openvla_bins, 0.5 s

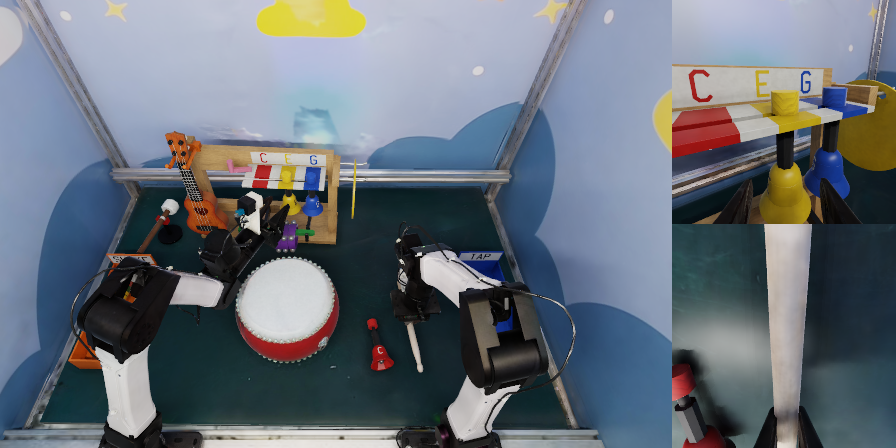R 177 231 914, -1 67 74, 100 -6 6, 14. L -141 -45 904, 52 -76 40, 85 41 -32, 48. Camera 893, 1 -64 -77

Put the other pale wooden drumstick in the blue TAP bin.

182 113 121 128 133 131 0 128 128 128 128 128 128 129
